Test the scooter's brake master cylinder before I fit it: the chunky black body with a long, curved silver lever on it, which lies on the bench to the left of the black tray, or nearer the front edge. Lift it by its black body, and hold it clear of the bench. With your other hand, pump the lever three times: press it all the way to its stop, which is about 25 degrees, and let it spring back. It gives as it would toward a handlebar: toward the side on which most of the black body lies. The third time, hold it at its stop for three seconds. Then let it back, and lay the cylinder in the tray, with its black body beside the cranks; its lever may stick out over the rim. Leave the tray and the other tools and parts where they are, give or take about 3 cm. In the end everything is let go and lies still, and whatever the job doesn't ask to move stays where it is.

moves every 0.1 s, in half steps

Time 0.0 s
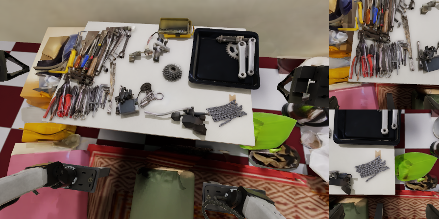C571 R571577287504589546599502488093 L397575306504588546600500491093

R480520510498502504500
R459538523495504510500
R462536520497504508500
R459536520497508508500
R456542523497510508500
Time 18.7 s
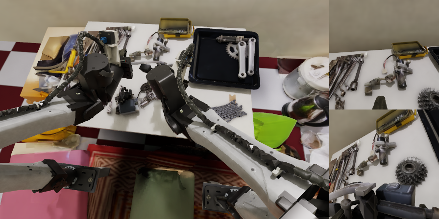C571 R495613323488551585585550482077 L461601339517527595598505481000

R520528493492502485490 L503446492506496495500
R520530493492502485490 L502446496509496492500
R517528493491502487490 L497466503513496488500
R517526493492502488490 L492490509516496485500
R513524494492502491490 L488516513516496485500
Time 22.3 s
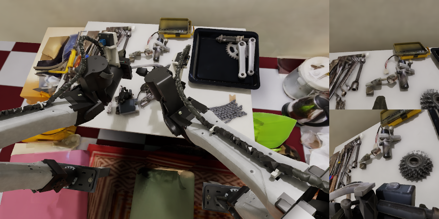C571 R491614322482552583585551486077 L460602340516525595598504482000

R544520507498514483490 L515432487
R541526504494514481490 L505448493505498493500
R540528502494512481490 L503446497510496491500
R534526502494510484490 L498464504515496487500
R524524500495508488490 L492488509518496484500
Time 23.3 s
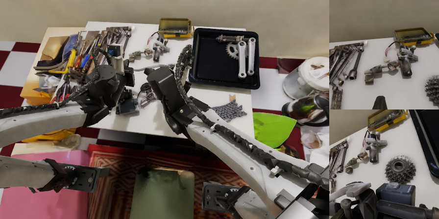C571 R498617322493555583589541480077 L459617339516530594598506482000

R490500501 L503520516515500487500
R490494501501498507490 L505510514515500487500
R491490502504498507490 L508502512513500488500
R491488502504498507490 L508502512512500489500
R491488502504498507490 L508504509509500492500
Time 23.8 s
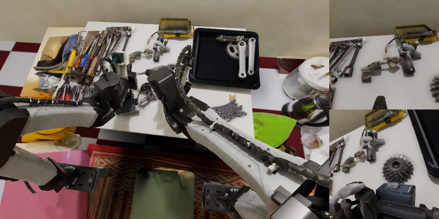C571 R499618322495556582589540479077 L459624341516527595598504483000

R489488502504498507490 L505504506509500492500
R489486502505498509490 L504506504506500495500
R486486502504496510490 L503510503
R486484502504498510490 L504514502
R484484503505498509490 L503512500
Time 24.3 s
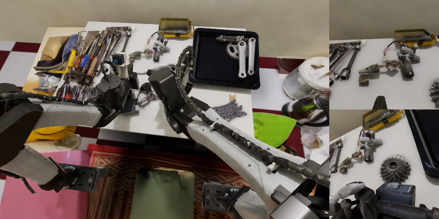C571 R500619322496556582589539477077 L460625342517522596598501483000

R484484503505496509490 L503516500
R484484503505496509490 L503520500
R483484502505496509490 L501520499
R483484502505496509490 L501520499
R484482503505496509490 L500520497496500504500
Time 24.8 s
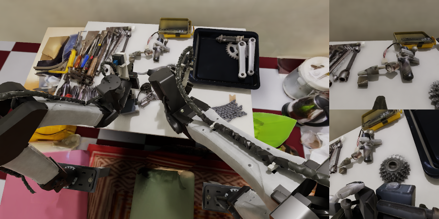C571 R500619322496557582589539477077 L460625343517520597599500483000

R483482505505496509490 L500520497496500504500
R483482505505496509490 L500520497494500502500
R483482505505496506490 L502520496493500504500
R483482505505496506490 L502522496493500504500
R486482505505496506490 L502522496493500504500
R486482505505496506490 L502522496493500504500
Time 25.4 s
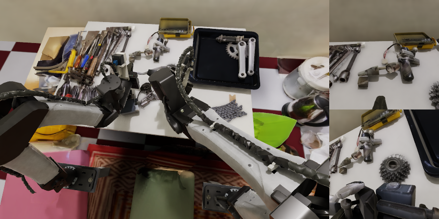C571 R500619322496557582589540476077 L460625343516519597599500483000

R486482505505496506490 L502522496493500504500
R487482506507496505490 L502520496493500504500
R487482506507496505490 L504522496493502504500
R487480506507496505490 L504520496493502504500
R490480506507498505490 L504520496493502504500
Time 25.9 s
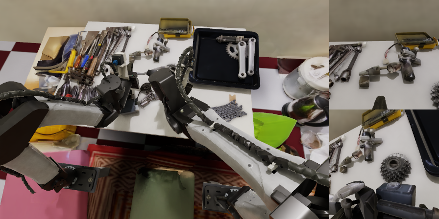C571 R499619322495557582589540477077 L459625343515520597599500484000

R490482506507498505490 L504520496493502504500
R491482508507498505490 L506520495494502502500
R494482508507498505490 L509518495494504502500
R495480510507500505490 L509516495494504502500
R498480510508500503490 L512514495496504501500
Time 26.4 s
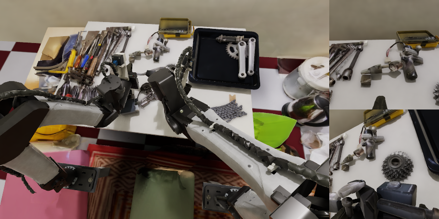C571 R498619321493558581589541478077 L458626343514521597599501485000

R498480510508502503490 L512512495496504501500
R498482510508502503490 L512512495496504501500
R498482510508502503490 L510512496496504501500
R498482510508502503490 L510512496496504501500
R498482510508502503490 L512512495496504501500
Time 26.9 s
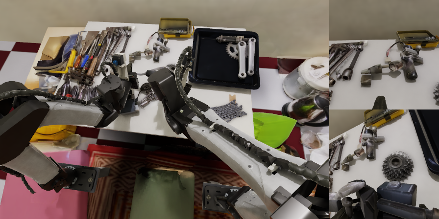C571 R498619321493557582589541479077 L458626343514521597599501485000

R498482510507502505490 L512512495496504501500
R498482510507502505490 L512512495496504501500
R498484510507502505490 L510512496496504501500
R498484510507502505490 L510512496496504501500
R498484510507502505490 L512514495496504501500
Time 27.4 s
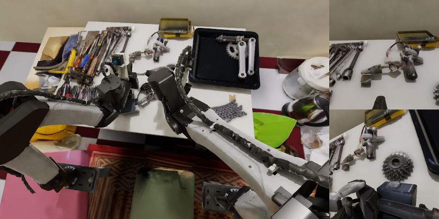C571 R498619321493558582589540479077 L458626343514520597599501485000

R498484510507502505490 L512514495496504501500
R498484510507502505490 L512514495496504501500
R498486510507502505490 L510514496494504502500
R498486510507502505490 L512514495494504502500
R498486510507502505490 L512514495494504502500
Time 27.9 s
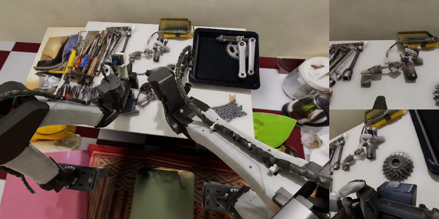C571 R498619321493558581589540479077 L458625343514520597599501485000

R498486510507502505490 L512514495494504502500
R498486510507502505490 L510514496494504502500
R498486510507502505490 L509514495494504502500
R498486510507502505490 L506484492494504502500
R498486510507502505490 L505456488494504502500
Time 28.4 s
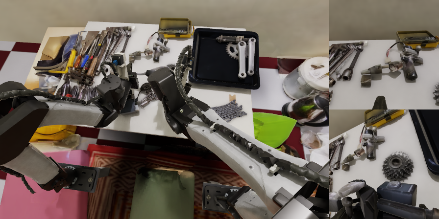C571 R498619321493558581589541479077 L458625343514521597599502485000

R498486510507502505490 L502428485494504502500
R501490510508504503490 L504428486
R505504509506506500490 L511420485
R508516506 L519414486500506497500
R508520506 L522396486502506496500
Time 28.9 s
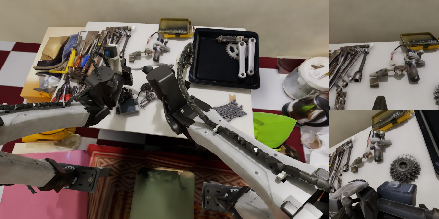C571 R496614322490554583587545482077 L455615341512526596599504487000

R508520506 L525402486505508493500
R510524502498504494490 L532398485505506493500
R513530499495502491490 L529398485503506495500
R514534498494502490490 L528404486505504493500
R513534497494502490490 L515406460508502491500
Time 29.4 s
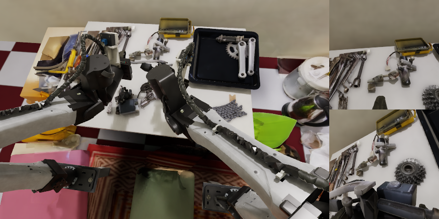C571 R495612323488551586586549483077 L459603339515529595598506483000

R516536494491502490490 L507416435509500489500
R516534491489502488490 L499420426511498488500
R520532501487504488490 L489414424514496485500
R523532511484508491490 L482408425515494484500
R522528518482508492490 L481408431517492483500
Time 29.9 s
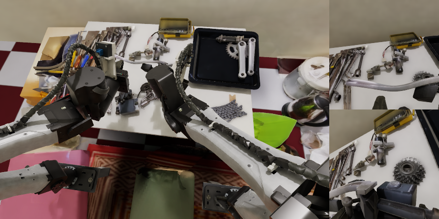C571 R495615325490553584586547480077 L460598324517531593597509479000

R530512543479514497490 L480408438515492481500
R535498563477520504490 L478412445514490482500
R533496564477518507490 L477420453514492482500
R541508558471520510490 L483430469514492482500
R545522548464520508490 L487442485512492481500
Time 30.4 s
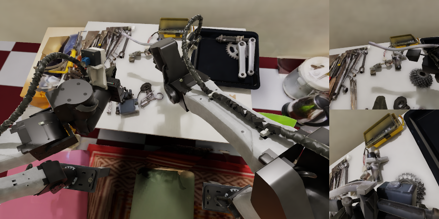C571 R501612340499558582579551465077 L458592315517530594597509480000

R541532534464516505490 L490448495512492481500
R549534531463518506490 L495446497514494480500
R556536527461520510490 L497442497514494480500
R547530520465516509490 L497442497514496480500
R557532519464520511490 L499444499514496480500
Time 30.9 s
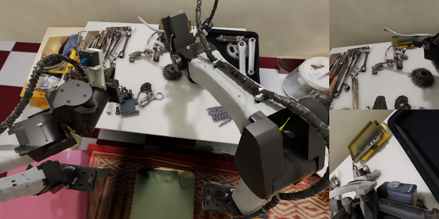C571 R511615352506568573568551448077 L456590315515529595598508482000

R563534514462522512490 L500450500512498484500
R549532507465516509490 L503466503509498486500
R561538502464520511490 L504480502505500493500
R568544496460522512490 L504486502
R553540490464518511490 L504492502
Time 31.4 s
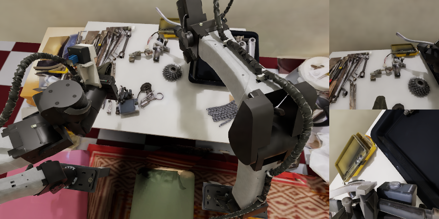C571 R522617360510576564555550433077 L456585315516523596599502483000

R563544487464520513490 L503496500
R569548479461522513490
R551542476465518512490
R560548474464520513490
R566554466459522515490
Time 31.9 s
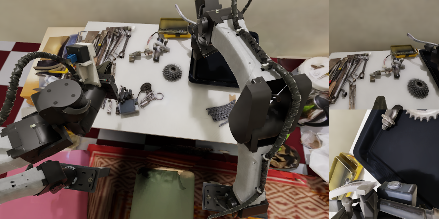C571 R534623364513583555539547421077 L457585315516523596599502483000

R552548465464518513490
R556556461462520515490
R558564451459522515490
R547560453462518515490
R540566449464516513490
